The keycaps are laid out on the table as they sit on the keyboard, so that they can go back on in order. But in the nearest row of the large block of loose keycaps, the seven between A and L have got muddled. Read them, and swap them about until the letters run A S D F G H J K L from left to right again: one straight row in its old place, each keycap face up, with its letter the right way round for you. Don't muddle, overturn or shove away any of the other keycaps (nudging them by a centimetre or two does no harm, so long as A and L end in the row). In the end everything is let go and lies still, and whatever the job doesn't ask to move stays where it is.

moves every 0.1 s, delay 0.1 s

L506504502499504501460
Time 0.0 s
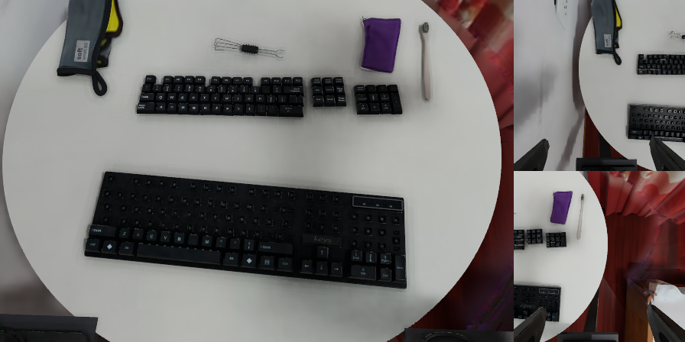C566 R589568308500589546600503494092 L414568314504590543600498495092

L511508503498508502460
L520514506497515504460
L525517509496520505471
L528519511497523506483
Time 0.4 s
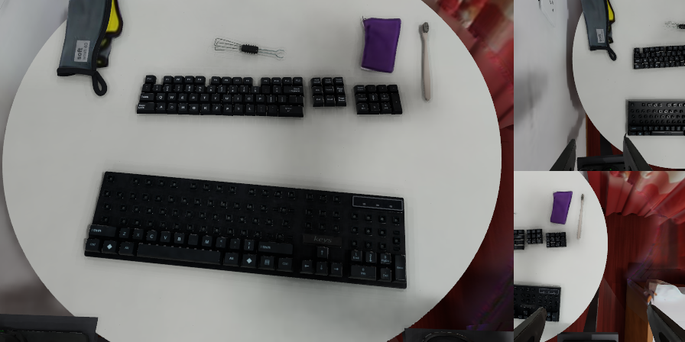C566 R589568308500589546600503494092 L418572314506592539599499485035

L528520512497523507500
L528521511497524507500
L528521511497524507500
L528522511497524507500
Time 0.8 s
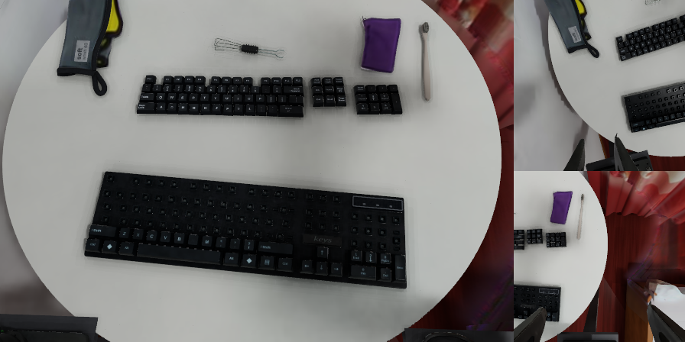C566 R589568308500589546600503494092 L428579317510594532592503461025

L528522511497524507500
L528523511497524507500
L528523511497525507500
L529524510497525507500
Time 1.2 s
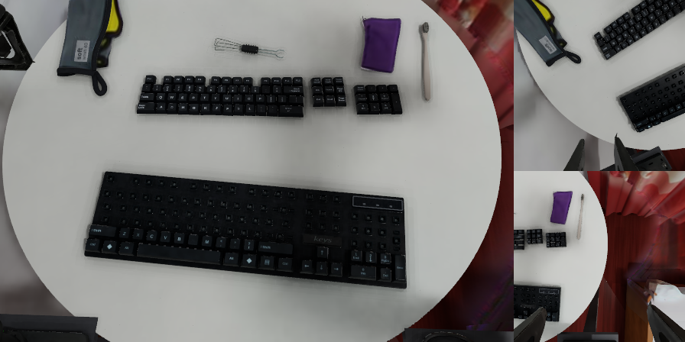C566 R589568308500589546600503494092 L438587319511596524579506439025

L529525510497525506500
L529526510497525506500
L529526511497525506500
L530527511497525506500
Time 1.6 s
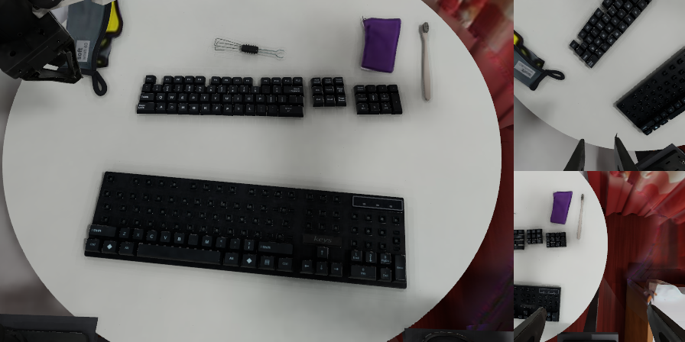C566 R589568308500589546600503494092 L447596321510598516561506421025

L530526511497525506500
L530524513498525505500
L531522515499526505500
L533520518500526504500
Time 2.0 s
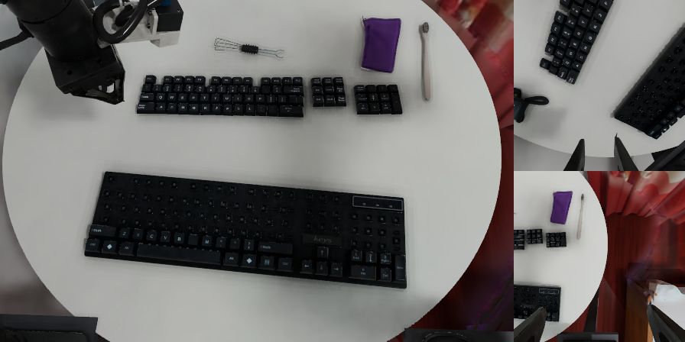C566 R589568308500589546600503494092 L456607322505600504539502408025

L532518518501525503500
L524510515502518501500
L521507514502516501500
L520505515503514500500
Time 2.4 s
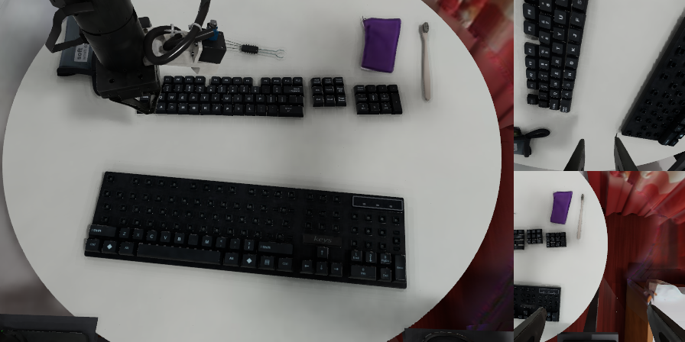C566 R589568308500589546600503494092 L464616324501600499517498402025

L521507514502514500500
L519507512501512500500
L516503512502510500500
L514501511503508499500
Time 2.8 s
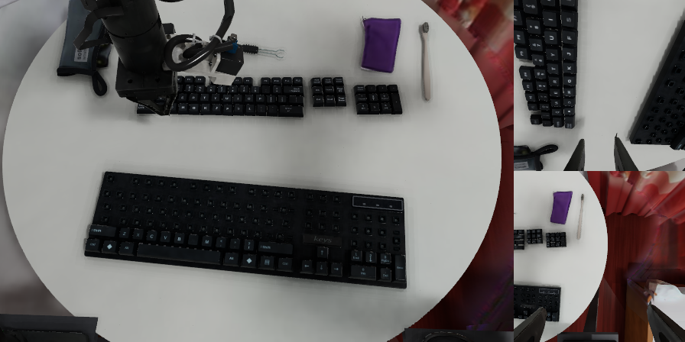C566 R589568308500589546600503494092 L468620326499600497505497400025

L513500509503507499500
L513501510502507499500
L514501510502507499500
L513502510502507500500
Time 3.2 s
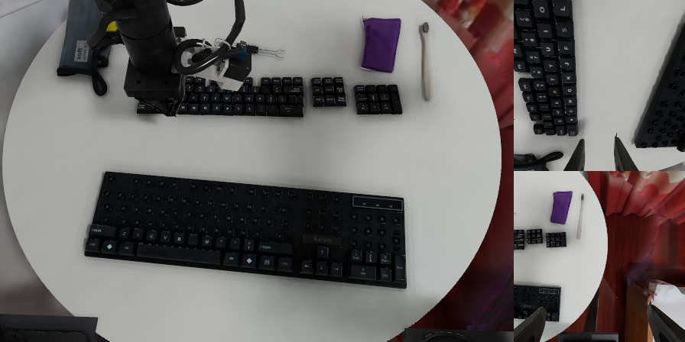C566 R589568308500589546600503494092 L470621327498600496499496400025

L512500508502506499500
L510498508502504499500
L508496507503503499500
L508496507503502498500
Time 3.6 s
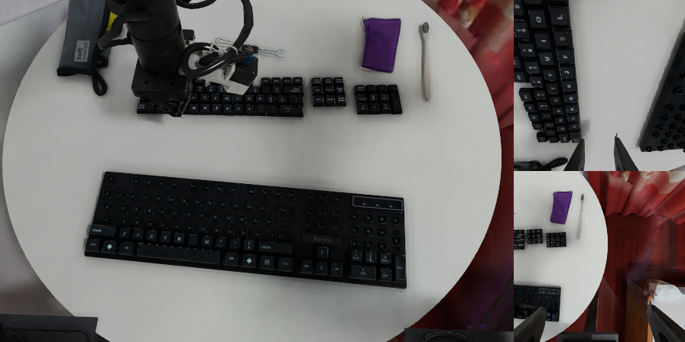C566 R589568308500589546600503494092 L471623327497600496496496400025

L507496506502502499500
L507496506502502498500
L506497505
L503498502
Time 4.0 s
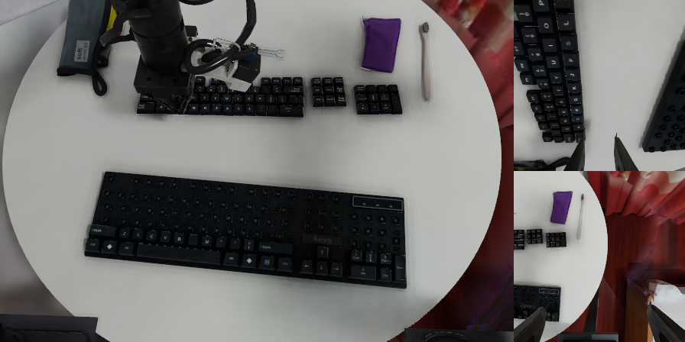C566 R589568308500589546600503494092 L472622328498600497494497400025

L503499501
L502500501
hold
hold
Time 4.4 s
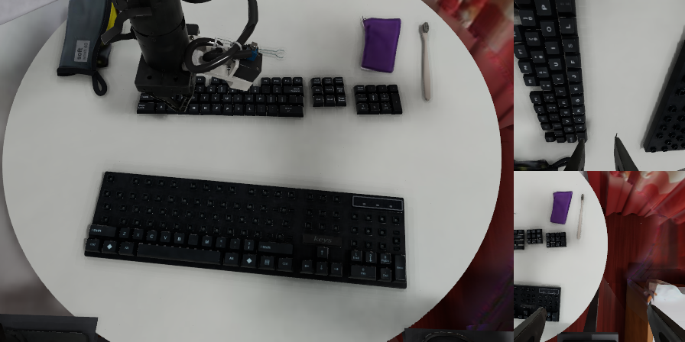C566 R589568308500589546600503494092 L473622329498600498493498400025

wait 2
L502507507
L503514515
L502513512
L500514511
L500511512
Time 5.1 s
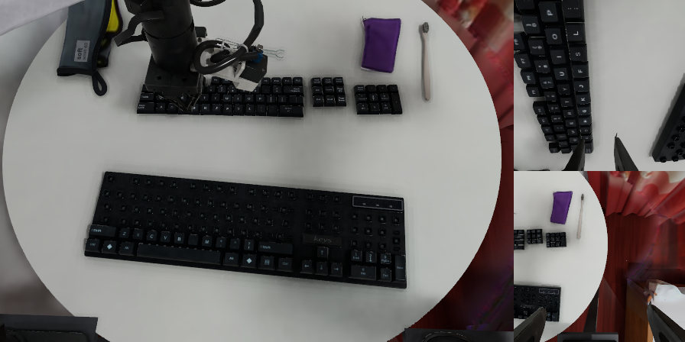C566 R589568308500589546600503494092 L475626331498600497492497400025

L500511515
L497509510
L496509507
L496508504
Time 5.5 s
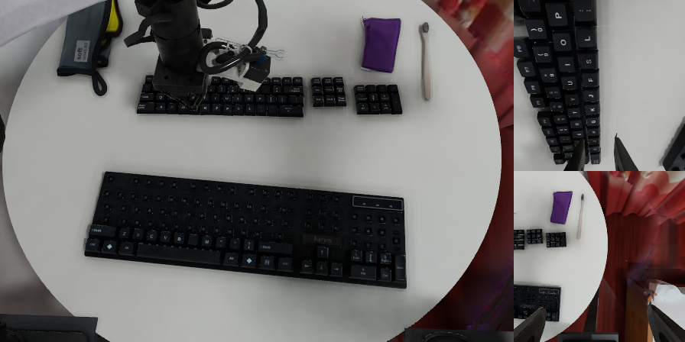C566 R589568308500589546600503494092 L476629334498600498492497400025

L496507502
L494509499
L493512498498498501500
L492514497497498501500
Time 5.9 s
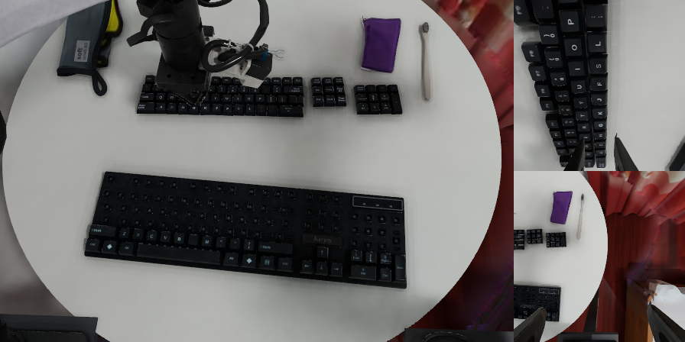C566 R589568308500589546600503494092 L477630336500600500492500400025

L491515494496498502500
L491515493496498502500
L491514494497498502500
L491512494497498502500
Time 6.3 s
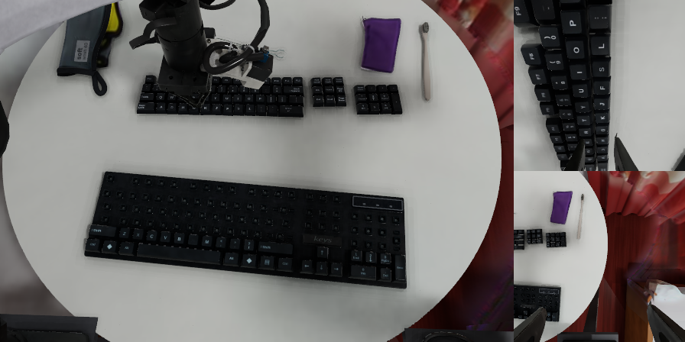C566 R589568308500589546600503494092 L477631337500600501492501400025

L491511494496498502500
L491510494497498502500
L491510494497498502500
L491509494497498502500
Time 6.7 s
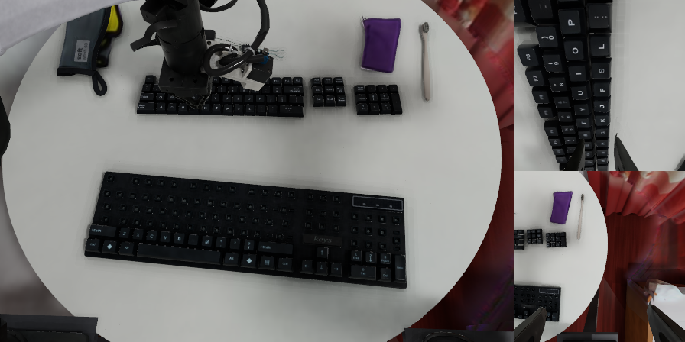C566 R589568308500589546600503494092 L477632337500600501492501400025

L491508494497498502500
L492506496498498501500
L495504498
L497501499
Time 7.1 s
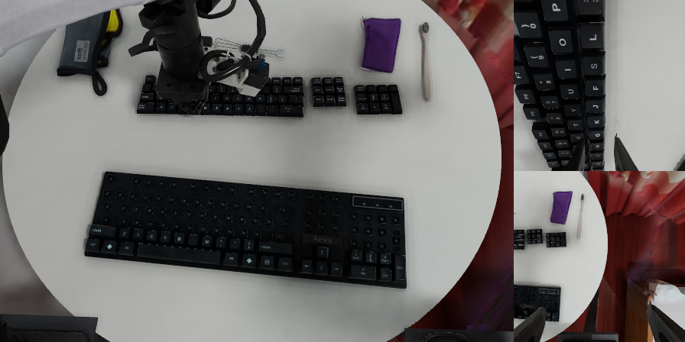C566 R589568308500589546600503494092 L475634335498600498492498400025

hold
hold
hold
L501498501
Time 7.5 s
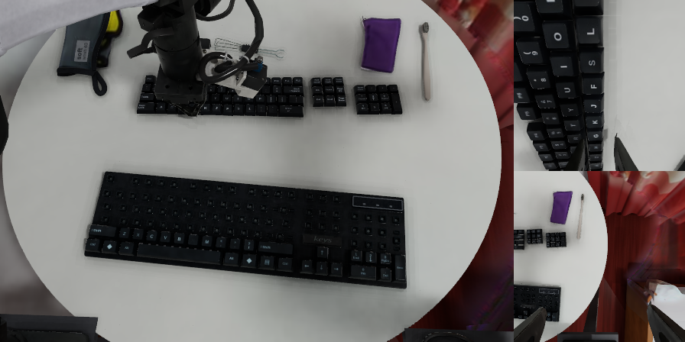C566 R589568308500589546600503494092 L475635335498600498493497400025

L500500500
L500502500
L500503499
hold
hold
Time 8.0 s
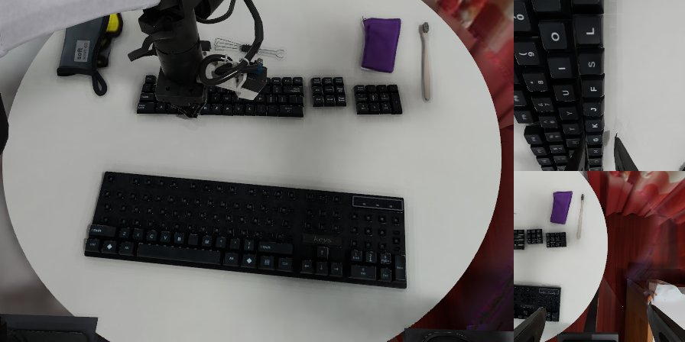C566 R589568308500589546600503494092 L475636335498600498493498400025

L500499500
L500499500
L500500500
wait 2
L500500500
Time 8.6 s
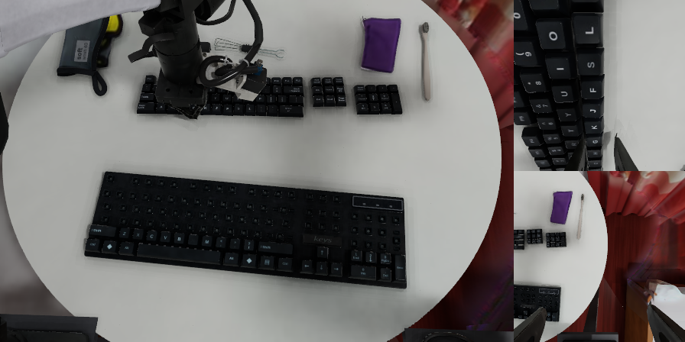C566 R589568308500589546600503494092 L475636335498600498493498400025

L501502500
L500503500
L500503500
L500503500
hold
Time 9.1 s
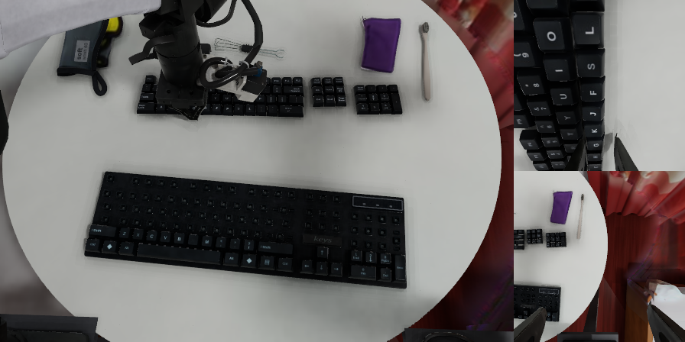C566 R589568308500589546600503494092 L475637335498600498493498400025

hold
hold
L500501500499500500495
L500501500499500500495
L500501500499500500494
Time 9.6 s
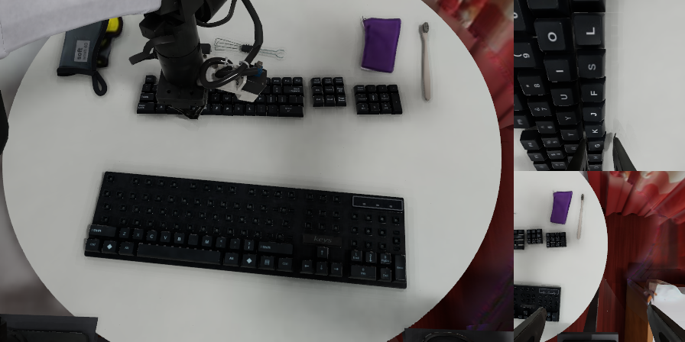C566 R589568308500589546600503494092 L475637335498600498493498400022

L501501500499500500494
L501501500500500500494
L501501500500500500494
L500501500500500500495
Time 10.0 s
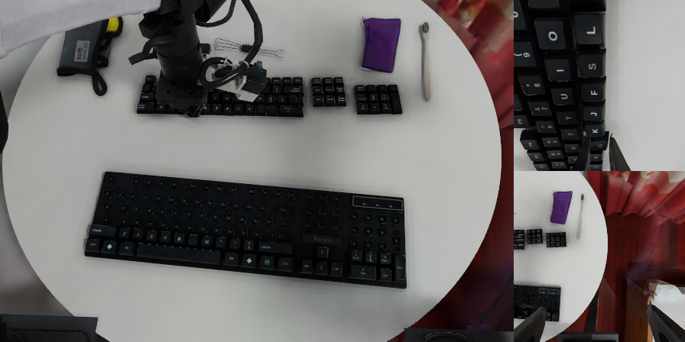C566 R589568308500589546600503494092 L475637335498600498493498400016

L500501500500500500495
L501498500500500500507
L501495501501500499500
L502490502502500499500
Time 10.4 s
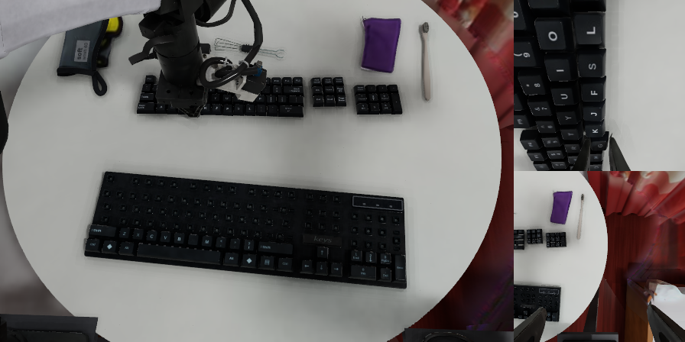C566 R589568308500589546600503494092 L475637335499600498493498400016

L502485503504500498500
L503478505505500497500
L503470505506500497500
L503465505507500496500
L504460507508500496500
L510461502507500496500
L515466497507500496500
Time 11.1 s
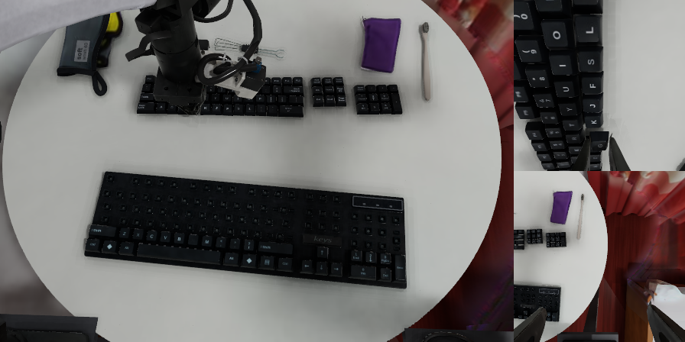C566 R589568308500589546600503494092 L474634335499600499493499400016

L521472490505500497500
L526475483504501497500
L522478487504501498500
L518480489503500498500
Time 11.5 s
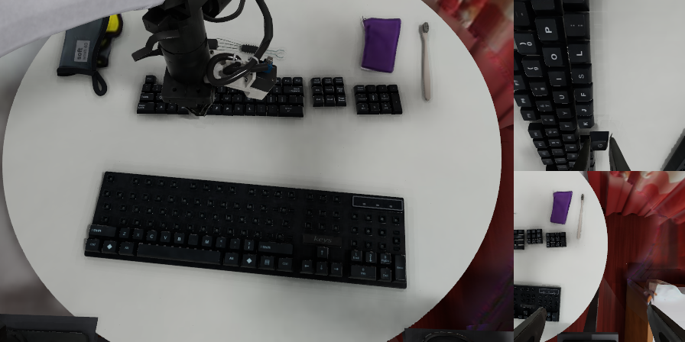C566 R589568308500589546600503494092 L479632331499600499493499400016

L515482489503499498500
L514482492503499498500
L511486495503500498500
L507490498502500499500
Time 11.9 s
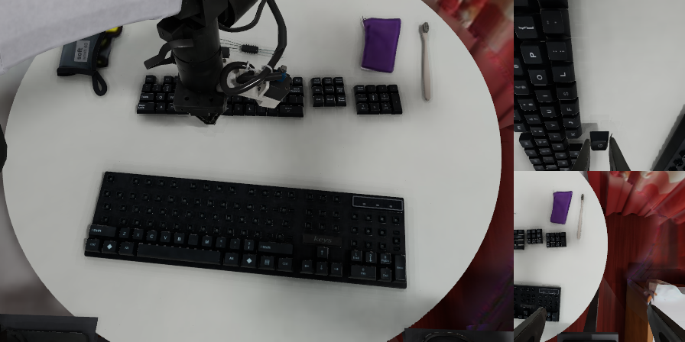C566 R589568308500589546600503494092 L482632328498600498494498400016

L505491500
L505493500
L505496500
L504497499
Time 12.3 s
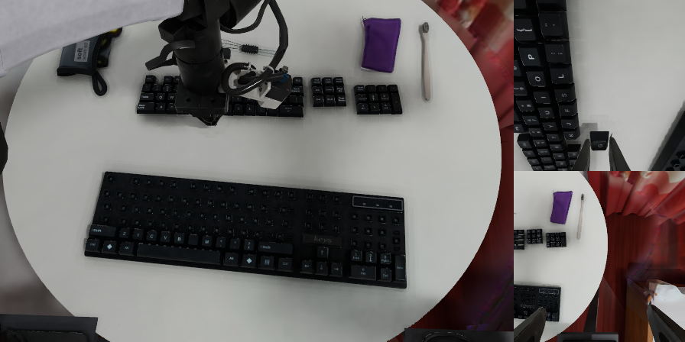C566 R589568308500589546600503494092 L482632328498600498495498400016

L503499498501501500500
L503501498
L503502498
L503504497
L502504497
L502504496
L502503496
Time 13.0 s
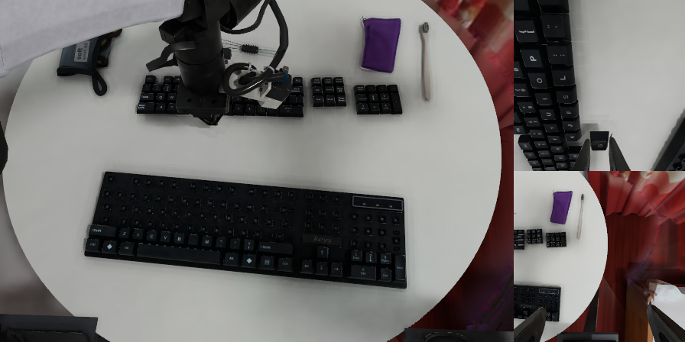C566 R589568308500589546600503494092 L483632328499600498495498400016

L502503496
L502503496
L502503496
L502502497
L501500498
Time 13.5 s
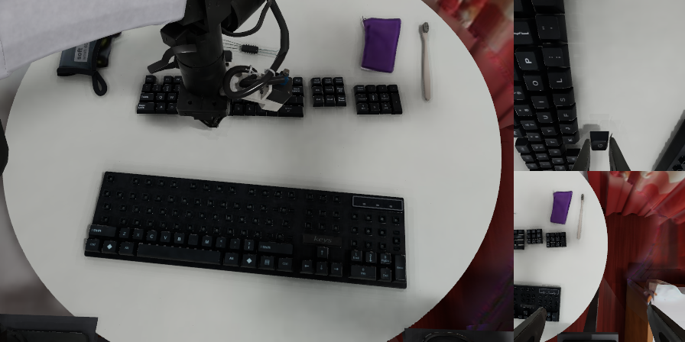C566 R589568308500589546600503494092 L483633327499600498495498400016

hold
hold
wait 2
L499501500
L499503500
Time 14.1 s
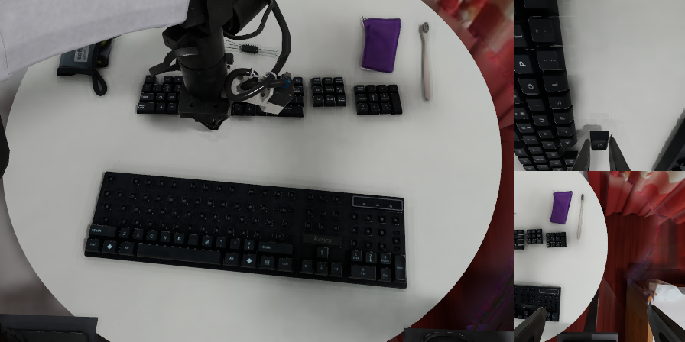C566 R589568308500589546600503494092 L483634327498600498494498400016

L499504500
L500503500
L499504500
L499505500
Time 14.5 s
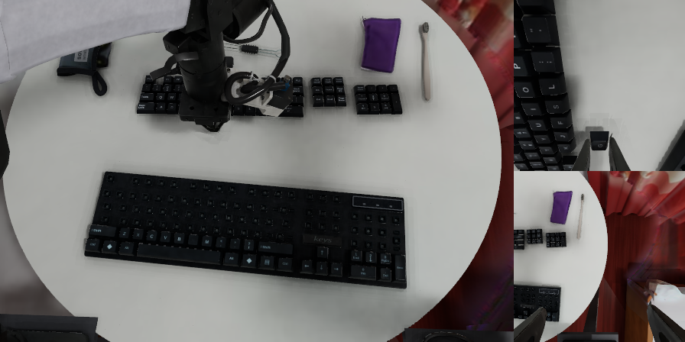C566 R589568308500589546600503494092 L483635327499600498494498400016

L499505501
L500505501
L500504501
L499504500
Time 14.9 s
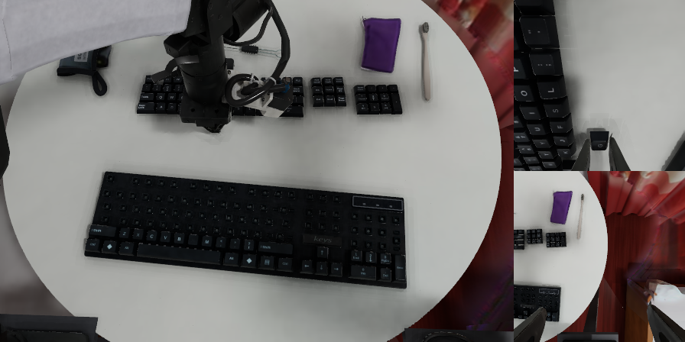C566 R589568308500589546600503494092 L483636327499600499494499400016

L499504500
L499504500
L499504500
L499504499
L499504500
L499504500
L499503500
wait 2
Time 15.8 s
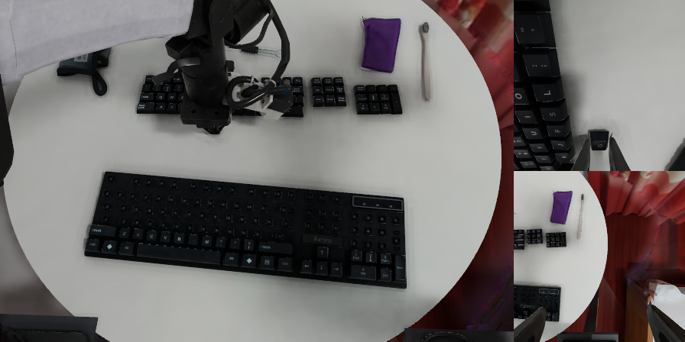C566 R589568308500589546600503494092 L483637327498600499494498400016

hold
L500500500499500500514
L500500500499500500508
hold
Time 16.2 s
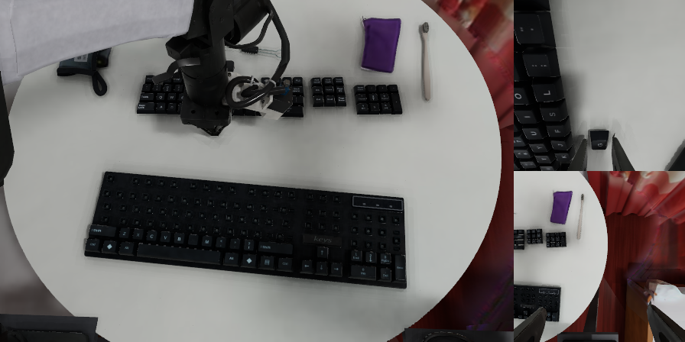C566 R589568308500589546600503494092 L483637327498600498494498400023

L500498501
L500497501
L501497501
L501497502
L502494503502500499500
L503490504502500498500
L504485505503500497500
L504481506505500496500
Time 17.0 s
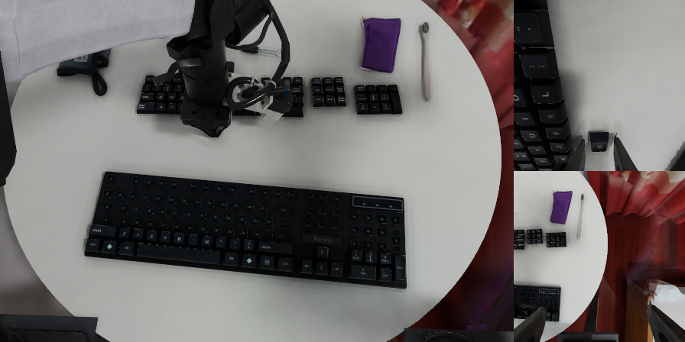C566 R589568308500589546600503494092 L483637327498600498494498400024

L504476505505500496500
L503470505506500495500
L505466507506500495500
L506463509506500495500
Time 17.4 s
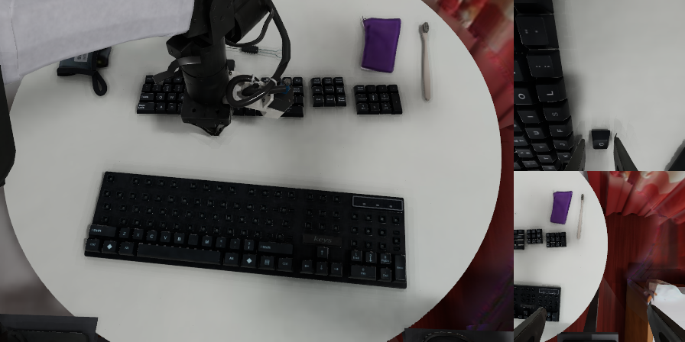C566 R589568308500589546600503494092 L483636327498600499494499400024

L511468518505500496500
L513476523503500497500
L514487525502501499500
L509502516
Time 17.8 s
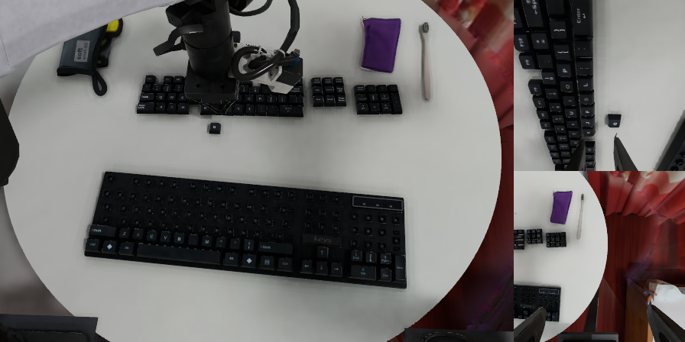C566 R589568308500589546600503494092 L487627332501600503494503400024

L502510507497501502500
L500509504
L499504503
L499504502
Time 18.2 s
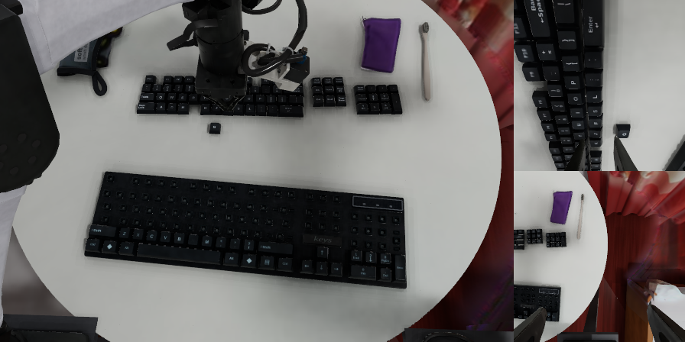C566 R589568308500589546600503494092 L489630334499600500494499400024

L498506502499501500500
L498507501
L498509501
L498508501
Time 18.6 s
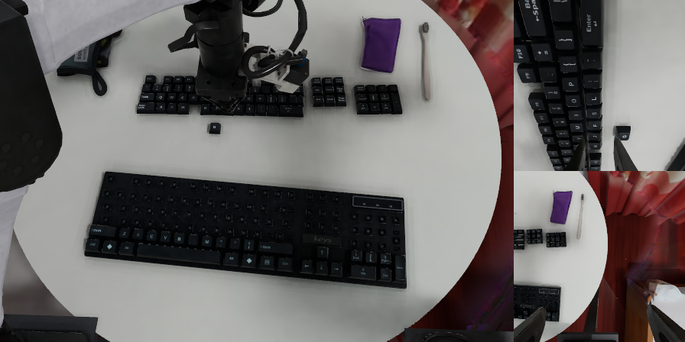C566 R589568308500589546600503494092 L489631334498600499494499400024

L498508501
L497510499498501501500
L496510499
L496510499
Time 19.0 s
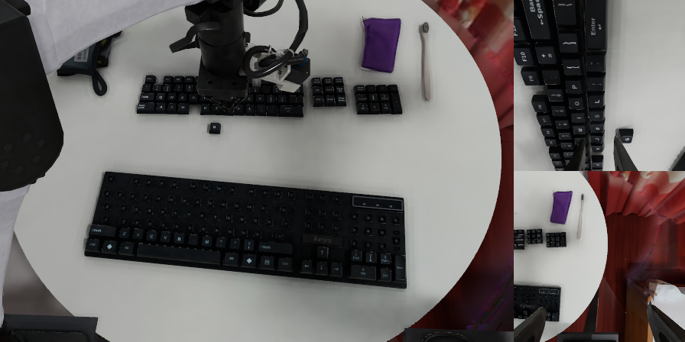C566 R589568308500589546600503494092 L489632335499600499494499400024

L496507499
L497505499
L497504499
L497504499
L496504499
L497504499
L497504499
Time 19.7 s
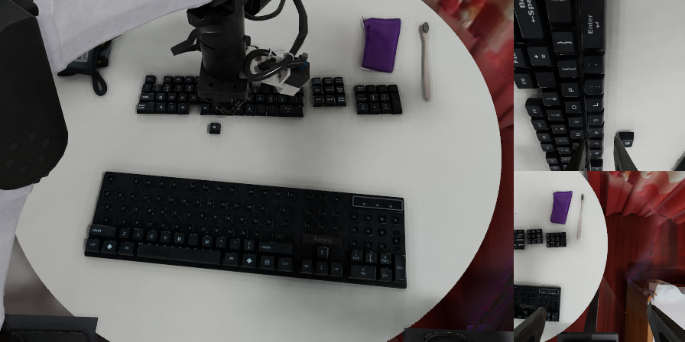C566 R589568308500589546600503494092 L489633334498600499494498400024

L497503500
L498502500
hold
hold
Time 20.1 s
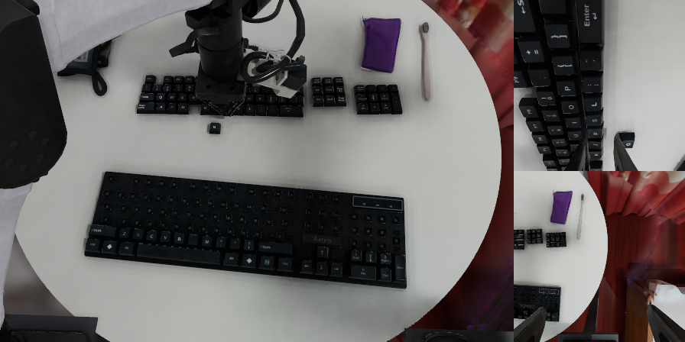C566 R589568308500589546600503494092 L488634334498600498493498400024

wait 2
L501502500
L501505500
L500505500
L500505499
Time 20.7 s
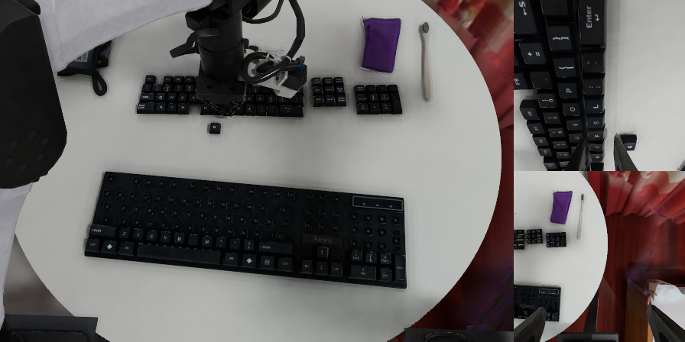C566 R589568308500589546600503494092 L488635335498600498493498400024

L500503499
L500503499
L500502499
L500502500
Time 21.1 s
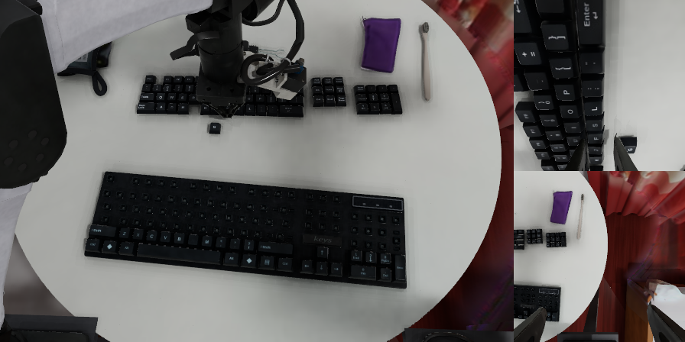C566 R589568308500589546600503494092 L488636334498600498493498400024

L500502500
L500502500
L500504500
L500505500
L500506499
L500506499
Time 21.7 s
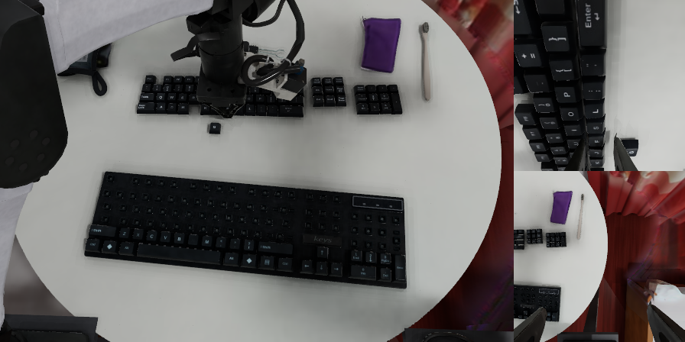C566 R589568308500589546600503494092 L488636335498600498493498400024

L500504499
L500503499
hold
hold
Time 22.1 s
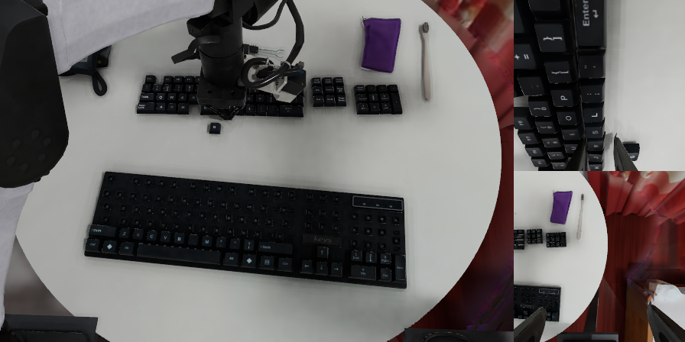C566 R589568308500589546600503494092 L488637334498600498493498400024

hold
L500501500500499500495
L500501499500499500495
L500501499500500500494
L500500500500500500494
L500499500500500500494
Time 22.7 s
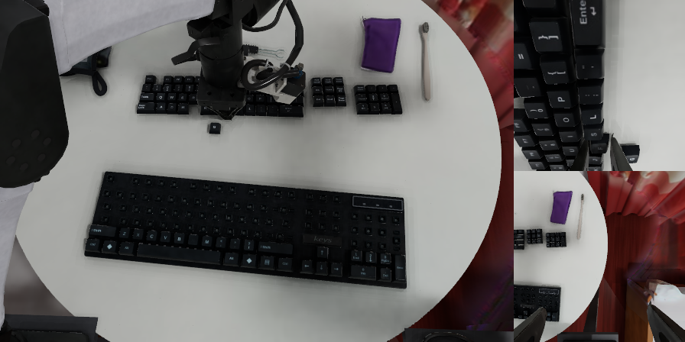C566 R589568308500589546600503494092 L488638334498600498493498400018

L501499500500500500494
L501499500500500500495
L501499501500500500495
L501496501501500499507
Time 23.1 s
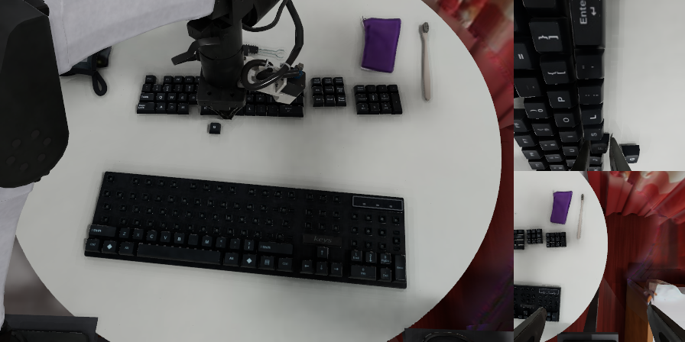C566 R589568308500589546600503494092 L488638334498600498493498400017

L501493502
L502488502503500498500
L503483503504500497500
L503477504505500497500
L504471505506500496500
L504467505507500495500
L505462506508500494500
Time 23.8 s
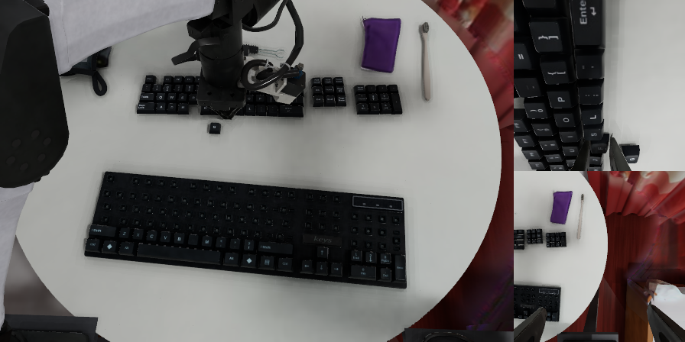C566 R589568308500589546600503494092 L488638334498600498493498400017

L496459506508500495500
L487461506507500496500
L475466505505500497500
L468472505503500498500
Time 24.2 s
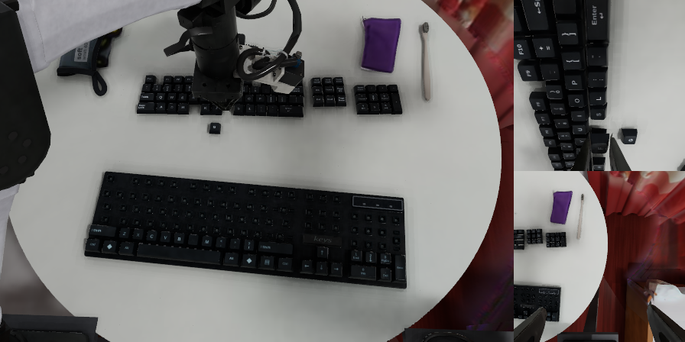C566 R589568308500589546600503494092 L487632335501600501494501400017

L476477503503501499500
L480479502503502499500
L482480499502502499500
L485480499502502499500
